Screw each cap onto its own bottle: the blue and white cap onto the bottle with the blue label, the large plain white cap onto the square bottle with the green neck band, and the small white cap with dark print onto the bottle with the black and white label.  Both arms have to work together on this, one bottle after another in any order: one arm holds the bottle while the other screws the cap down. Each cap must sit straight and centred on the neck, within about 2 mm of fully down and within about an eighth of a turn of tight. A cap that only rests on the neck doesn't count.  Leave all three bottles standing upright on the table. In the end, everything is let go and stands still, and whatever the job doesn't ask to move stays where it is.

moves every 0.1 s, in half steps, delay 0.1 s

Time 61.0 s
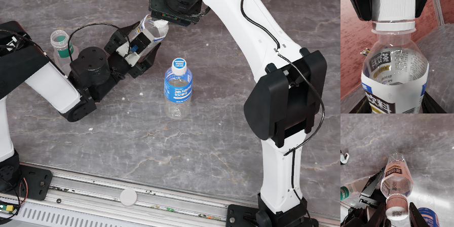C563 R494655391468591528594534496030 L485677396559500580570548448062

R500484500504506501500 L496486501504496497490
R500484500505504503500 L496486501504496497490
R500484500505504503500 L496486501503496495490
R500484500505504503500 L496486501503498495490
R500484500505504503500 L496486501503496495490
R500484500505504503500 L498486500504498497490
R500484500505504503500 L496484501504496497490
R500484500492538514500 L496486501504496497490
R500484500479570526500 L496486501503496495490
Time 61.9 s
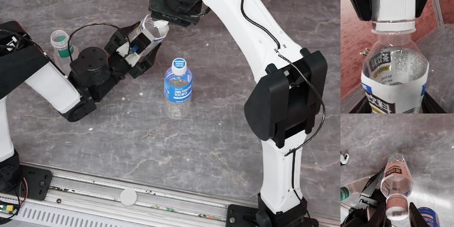C563 R494655390468591528593535493030 L485677396560499580570548448062

R500488500468598537500 L496486501504496497490
R500490502464612544500 L496488501
R500490500460620548508 L494490501504496497490
R496490499459622551500 L494490503504496497490
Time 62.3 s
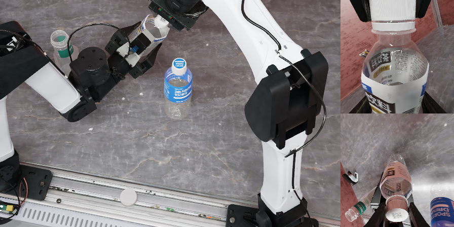C563 R495655390469591529577542451030 L486676395561499579570548447062

R494488501471590540529 L493490503504494497490
R494490503481558528529 L493492503502494498490
R493488503493528516517 L491500504500494500490
R493486505500512510500 L493510505497494505490
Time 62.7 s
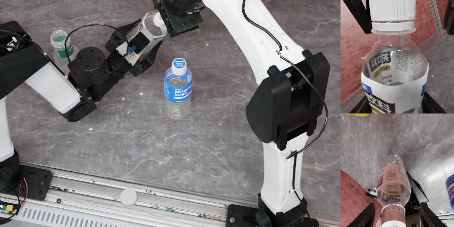C563 R496656389469590529541541419058 L486674395561494579571548448062

R493486505502504508500 L493512505495494505490
R493486505503500506500 L493516505495494507490
R498472500505498505500 L493516505495494507490
R503458493505498505500 L493516505495494507490
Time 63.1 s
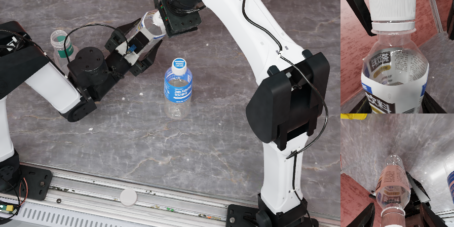C563 R496656389469590529537540416059 L486673395561493579571547449062

R510436486505498505500 L493516505495494505490
R517416482507496505500 L493516505495494505490
R522406477507496505500 L493516503495494505490
R525410471505496503500 L494516503495494505490
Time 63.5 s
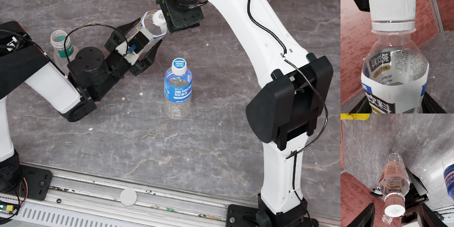C563 R497649387468590530536541416059 L486673395561493579572548449062

R518430478510488498500 L490498510488486492490
R508452488519480494500 L483480518484478479490
R488476500532466484500 L474474523467468455490
R471478510545456477500 L465478529455460437490
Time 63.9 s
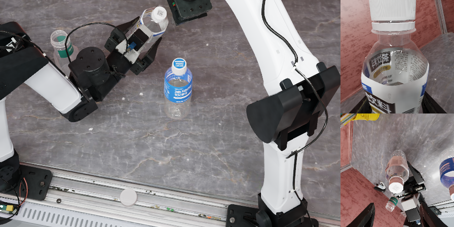C563 R499640384468589533539544419059 L485671396556492582577542451062

R449470520556446475500 L463522507446460443490
R436468528563442476500 L459566489445462456490
R447464533557452481500 L464592480455470478490
R464458533552464486500 L466600482466478492490
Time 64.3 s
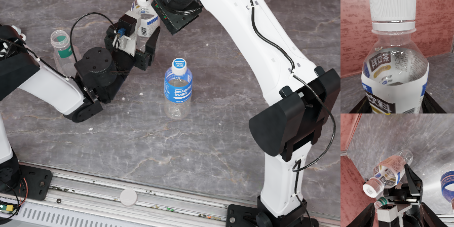C563 R492642384471587540563549439059 L484669395542494591591508459062

R477452531543476492500 L468588494476482503490
R484454525536482497500 L475578499483488507490
R484472523522488498500 L480554500489490506490
R484494523512490498500 L484538499491492506490
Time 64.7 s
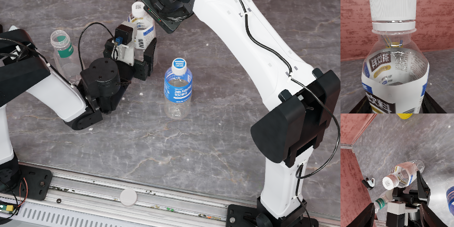C563 R489642386471583548572552454059 L482677393536502593593502464062

R485496519510492498500 L485532499493494505490
R485494519508492500500 L487532496491496506490
R485494519508492500500 L487534496491496508490
R485494517508494500500 L487534496491496508490
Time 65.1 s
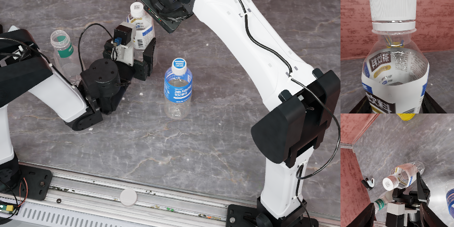C563 R489642387472583549573552455059 L482677394535501594594501465062

R485494517508494500500 L487534496491496508490
R485494519508494500500 L487534496492496510490
R485494517508494500500 L487534496492496510490
R485494517508494500500 L487534496492496510490
R485494517508494500500 L487534496492496510490
R485494517508494500500 L487534496492496510490
R485494517509494502500 L487534498492496510490
R487494515506494501500 L489530498493496507490
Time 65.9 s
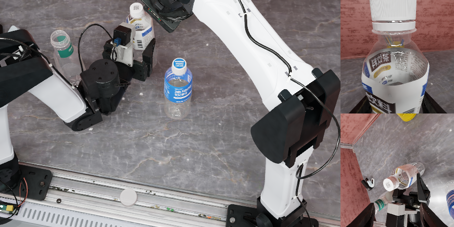C563 R489642387472582549573552456059 L481678393535502594594501465062

R490492510504496501500 L494526499495498507490
R491494508 L496524499495498507490
R493490507 L496522499495498507490
R495488505505496503500 L496518499495498505490
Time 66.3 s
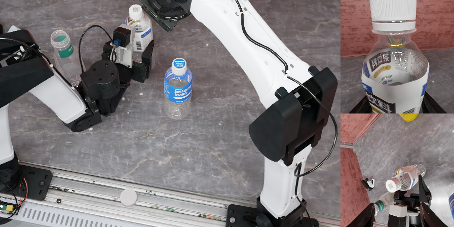C563 R488643388471582549574552457059 L481679393534503594594501466062

R494486503505496503500 L496518499495498505490
R494488503505498503500 L496518501495498505490
R494488503 L496518501495498505490
R496488503 L496518501497498507490
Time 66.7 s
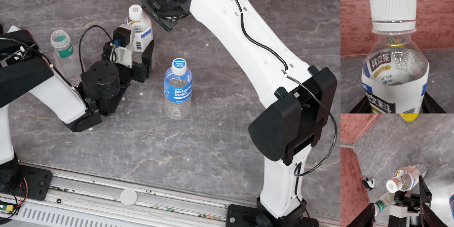C563 R488643389471582550574552457059 L480679393534503594594501466062

R496488503 L496518501497498507490
R496488503 L496518501497498507490
R496488503 L498518500497500507490
R496488503 L498516500497500505490
R496488503 L498514498
R496488503 L498512498
R496488503 L498512500
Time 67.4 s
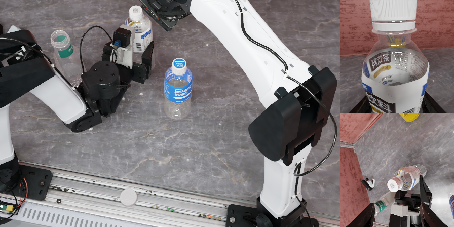C563 R488643389471582550574552457059 L480680393534504594594501466062

R496490503 L498512500
R496490501 L498510500
R496490501 L498510500
R498492500 L498510500
R498492500 L498512500
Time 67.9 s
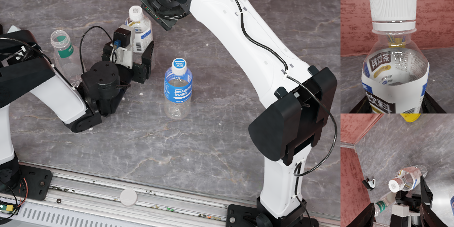C563 R488642389471581550574553458059 L480680393534504594594501466062

R498492500 L498510500
R498492498 L498510500
R498492498 L498510500
R498492500 L498510500
R498492498 L498510500
R498492498 L498510500
R498492500 L498510500
R498492498 L500508500
R498492498 L500506500
R498492500 L500506500
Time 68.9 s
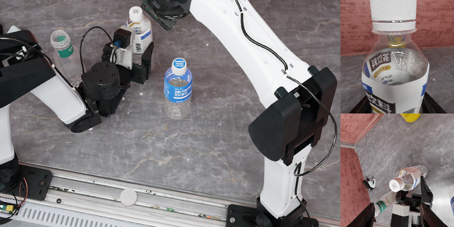C563 R488642389471581550574553458059 L480680393534505594594502466062

R498492498 L500506500
R498492498 L500506500498500502530
R498492500 L500506500498500502530
R498492498 L500506500498500502521
R498492498 L500506500
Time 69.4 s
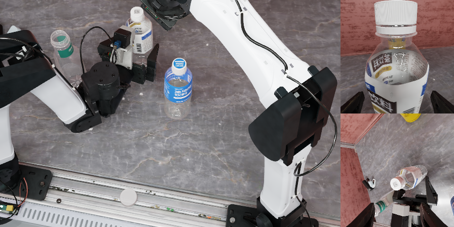C563 R488642389471581550574553458059 L480680393534505594594502466090

R498492500 L500506500
R498492498 L498504500
R498492498 L493498485
R498492498 L487492472496500503500
R498492500 L478478449
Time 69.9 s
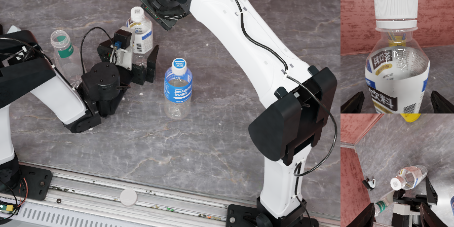C563 R488642389471581550574553458059 L480682392534507594594504466090

R498492498 L474458438498498498500
R498492498 L468448429499496496500
R498492498 L461454424495494497500
R487492494506494497500 L461470434496494503500
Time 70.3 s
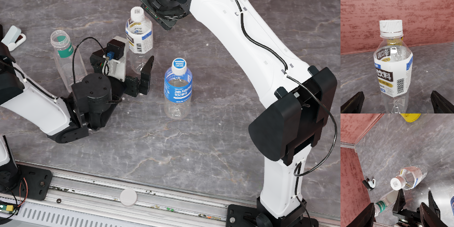C563 R488642389471581550574553458059 L477676381536508593593503463090

R473494489509490494500 L466482448497496507500
R458496482516484489500 L469496445498502521500
R451498479520480486500 L471502434500512531500
R451506477525478483500 L476510417503526546500
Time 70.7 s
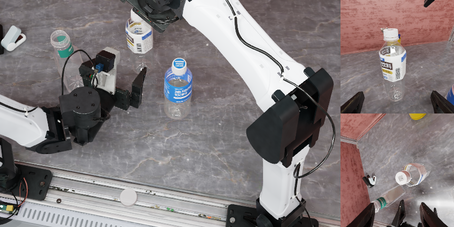C563 R482642387470580552578552465059 L473672370539509592592506461090

R451504477529476482500 L477522413505536560500
R453498478536476485508 L485540413506544574500
R453486480539474489508 L494552414508550582500
R458482482541474492509 L502558416507556588494
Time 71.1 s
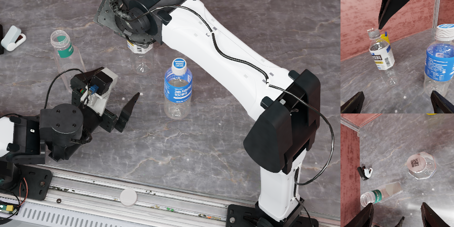C563 R472648381469578555587546483064 L470671356553517583579525444090

R457482486544474494505 L511554417505560589494
R459490486546472495508 L516534415502562585494
R457496486546468495506 L516522411497566582500
R459500487547464499509 L510520404494568585495
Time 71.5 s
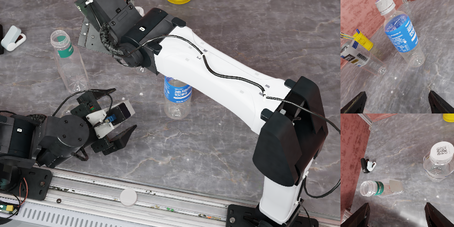C563 R465652376464570561591542505074 L472677344564539566544551426083

R457500490549462503506 L502524402492570587500
R462504491552460506509 L493532398491574591495
R461504489555456510507 L484534395491576591500
R463502489555454512507 L477534399491578591500
